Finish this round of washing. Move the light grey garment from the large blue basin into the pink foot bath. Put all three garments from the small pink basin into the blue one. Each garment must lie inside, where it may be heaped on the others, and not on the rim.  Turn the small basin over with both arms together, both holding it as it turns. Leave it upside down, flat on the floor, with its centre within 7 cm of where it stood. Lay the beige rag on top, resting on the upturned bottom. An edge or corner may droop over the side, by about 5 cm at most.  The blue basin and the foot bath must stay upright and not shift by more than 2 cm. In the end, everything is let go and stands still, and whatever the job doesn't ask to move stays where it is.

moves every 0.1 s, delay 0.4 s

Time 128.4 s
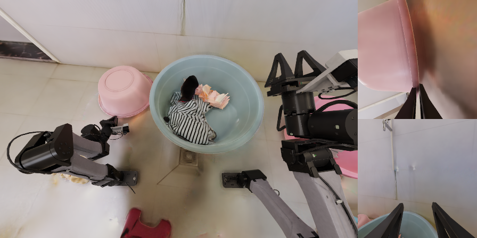C569 R572561312490466593599502512057 L404674324511538592494593463007

L503501498
L503500498
L503500499
L502500499
hold
L501499500500501499516
L501500500500501499516
L500495502502501502513
L498488508506502505500
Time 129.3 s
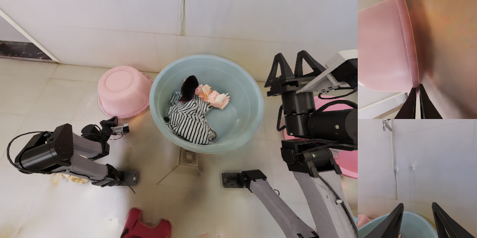C569 R572561312490466593599502512057 L404675323511539592495592462008

L498488507506503506500
L498489507506503506500
L498486498502503507500
L497484489498503507500
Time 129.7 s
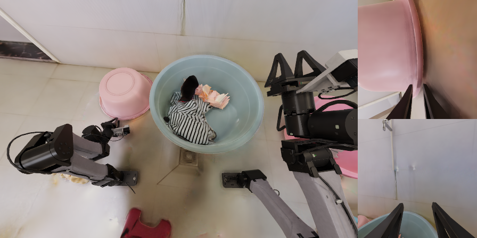C569 R572561312490466593599502512057 L405678321511543589502590456022

L498472484492503507533
L500461486489505508533
L503448491484505506517
L503442495480503505500
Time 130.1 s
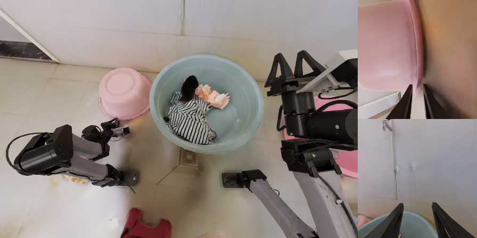C569 R572561312490466593599502512057 L405678320511545588503589454022

L499446495482497502500
L498456490486493500500
L492469487491486497500
L487467493498483498500
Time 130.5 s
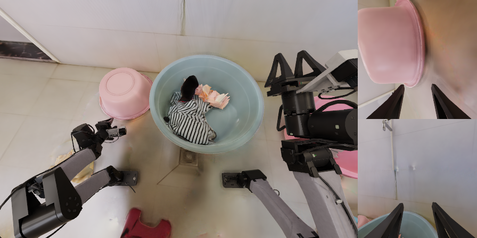C569 R572561312490466593599502512057 L404668314510559580507580440055

L482459503504481500500
L479453509508480501500
L477450513510480502500
L476450513511479502500
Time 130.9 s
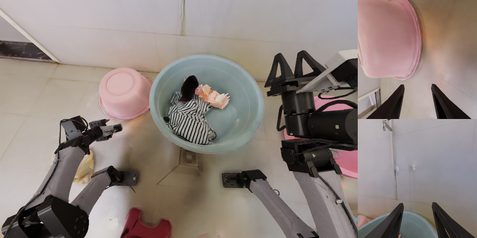C569 R572561312490466593599502512057 L404663306507578563521560423055

L475450513511479502500
L474449512512479502500
L473449512512479502500
L474450512511479503500
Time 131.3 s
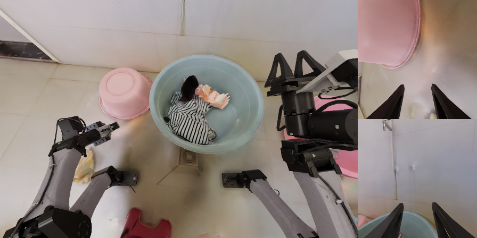C569 R572561312490466593599502512057 L401661300499584554544548425055

L474451512511479503500
L474452512511479503500
L473454511510479502500
L473455511509479502500
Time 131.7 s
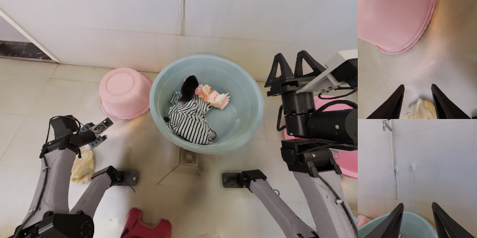C569 R572561312490466593599502512057 L396657295491588546566540436055

L474457511509479502500
L474458510509479502500
L474459509508480502500
L473459509508480502500
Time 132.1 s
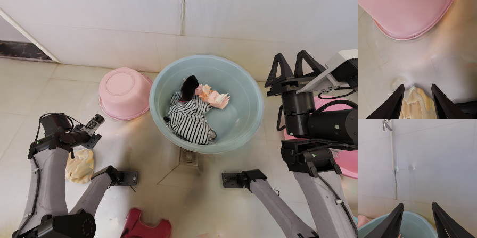C569 R572561312490466593599502512057 L392652291486591538583532455055

L473461509508480503510
L473463507508480503510
L472467504508480503505
L471471502509480504500
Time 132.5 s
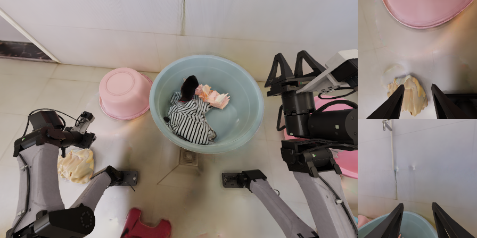C569 R572561312490466594599502512057 L387648286484595527595523477055

L470474500509480505500
L469475499509480506500
L467475499509480506500
L466476499509481507500
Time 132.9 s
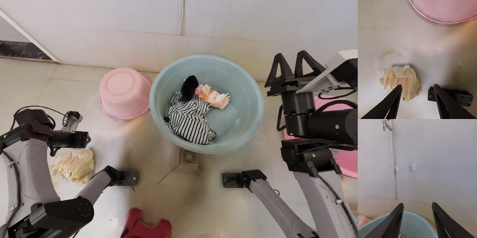C569 R572561312490466594599502512057 L383644281484597517599515503064

L466477498509481507500
L466478498509482507500
L465478497508482508500
L464479497508482508500
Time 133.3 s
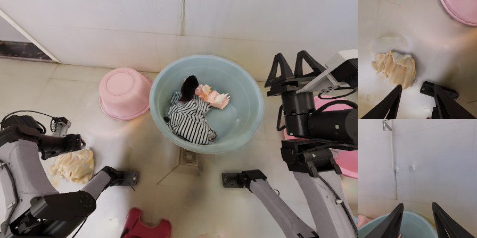C569 R572561312490466594599502512057 L379644272487599509595509531064

L463480497507482508500
L462480496507482508500
L462481495506482508500
L463481495506484509500
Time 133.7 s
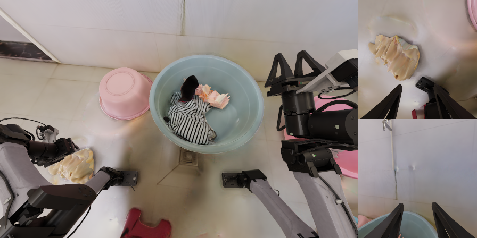C569 R572561312490466594599502512057 L375643264492600503583505556064

L466482500506490510500
L467483501505493511500
L467483502505495511500
L467484502505495512500
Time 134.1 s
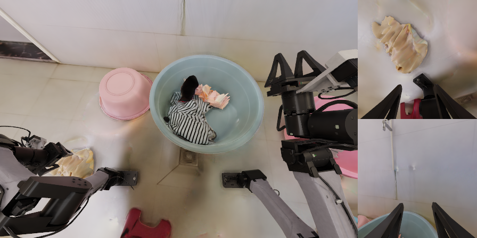C569 R572561312490466594599502512057 L370643257498600498565503576064

L467484503505496513500
L469484505505499513500
L468484505505500514500
L467485504505500513500
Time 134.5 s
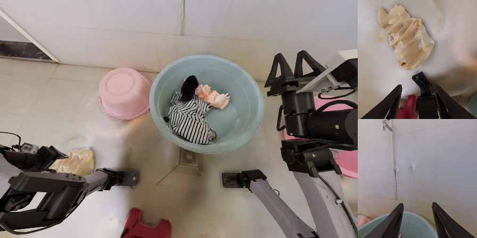C569 R572561312490466594599502512057 L368643253503600496552502586064

L467485503505499513500
L467485504505500514500
L469485507505503514500
L471485509505505515500
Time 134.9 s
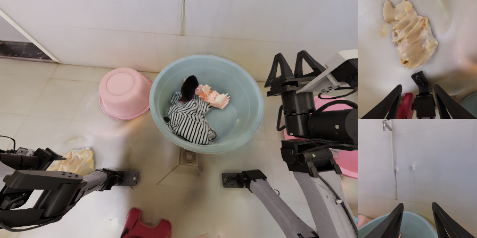C569 R572561312490466594599502512057 L367643250505600496544502590064

L471485509505506515500
L471486509505506515500
L471485509505507515500
L473488509504506514500
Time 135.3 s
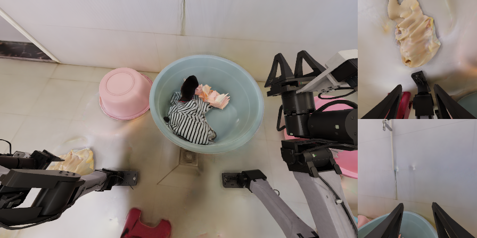C569 R572561312490466594599502512057 L367643249507600496538502592064

L477492508504506512500
L481496506503505510500
L485497505503503508500
L489497504502502506500
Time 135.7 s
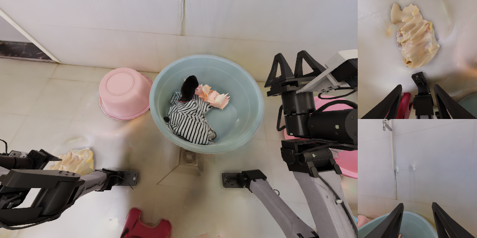C569 R572561312490466594599502512057 L364641249503600497539502592064

L493497503502501504500
L497497502
L500498501
hold
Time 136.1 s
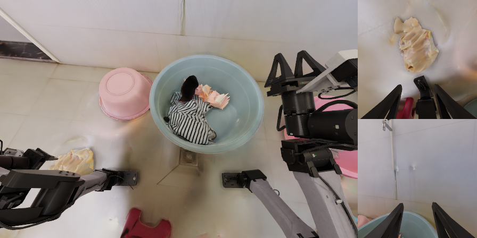C569 R572561312490466594599502512057 L360640250497600498543503590064

hold
hold
hold
hold
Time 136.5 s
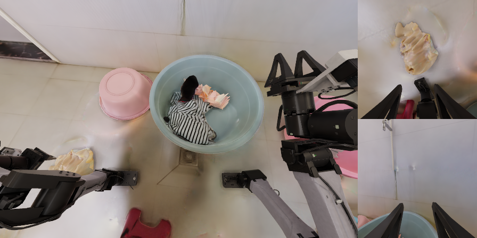C569 R572561312490466594599502512057 L359639251494600500544503590064

L500505500500495499500
L498510500500491499500
L496517500501484499500
L495524500501478498500
L495530499501474497500
L494532500501472497500
L493533500501471497500
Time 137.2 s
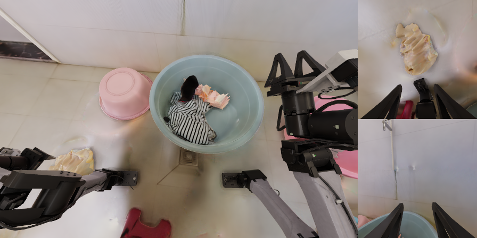C569 R572561312490466594599502512057 L359639251493600500540503591064

L492535500501471497500
L491536500501470497500
L492536500501470497500
L492541500501472497500
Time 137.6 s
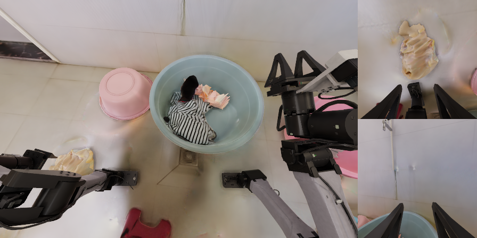C569 R572561312490466594599502512057 L357644251492600501520501598064

L493546500501475497500
L495550499500482497500
L497551499500488498500
L500547499500492498500
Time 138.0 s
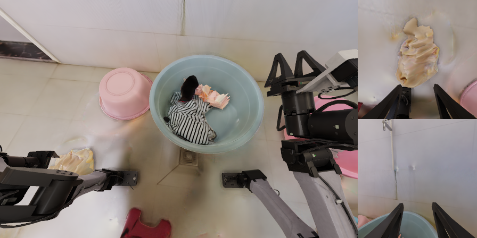C569 R572561312490466594599502512057 L355652251493600501494499600064

L503544498499495499500
L506541498499496499500
L509541497499497498500
L510536499500497497500
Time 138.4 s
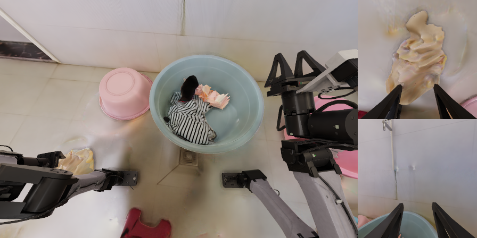C569 R572561312490466594599502512057 L354665251495600500479498598064

L511530501501498496500
L512528502501498495500
L512528502501498494500
L512528502501498494460
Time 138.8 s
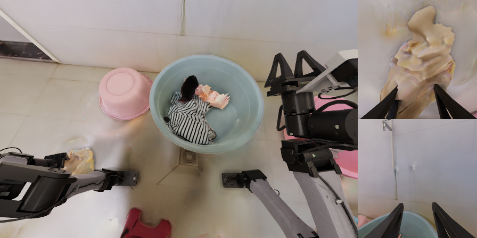C569 R572561312490466594599502512057 L354671249491600499477499597065

L512528502501498494460
L514529502501498492460
L516536501500498490462
L516532502501499491464
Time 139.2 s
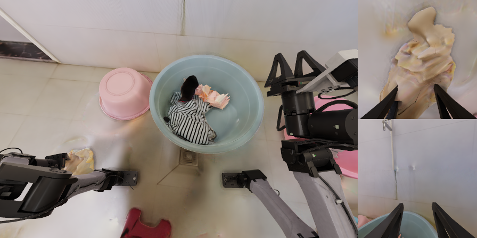C569 R572561312490466594599502512057 L353671249490599499477499597061

L516532503501500491464
L516532503501500491464
L516533503501500491490
L517533503501500491490
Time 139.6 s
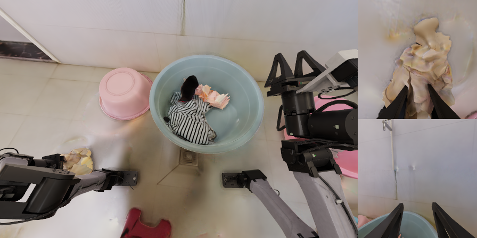C569 R572561312490466594599502512057 L352669249486599499475497597037

L516520503501500491490
L514507504501500490490
L513487504500500490490
L511467505501500490490
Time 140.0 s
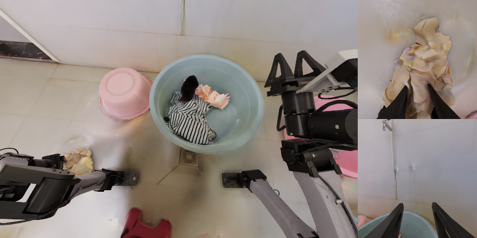C569 R572561312490466594599502512057 L352669249486599499475497597037

L510449509501502493468
L514441509500504495477
L521440515500509498477
L527440521500514501477
L531447527501519503490
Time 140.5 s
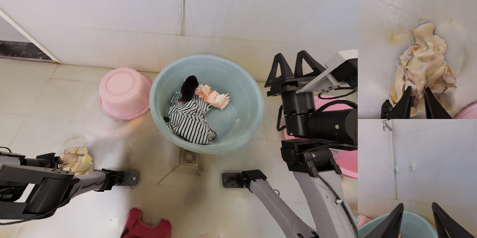C569 R572561312490466594599502512057 L351662250488599501475496597024

L531454530502521505490
L529461531502522506490
L527463532502522507490
L524463533503523508490
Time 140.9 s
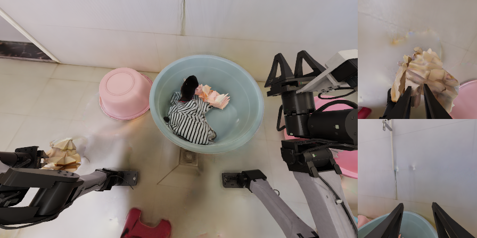C569 R572561312490466594599502512057 L351642256482598505484493598024

L522462534504523509490
L521462533504522510490
L520463533504522510490
L517468528503519509490
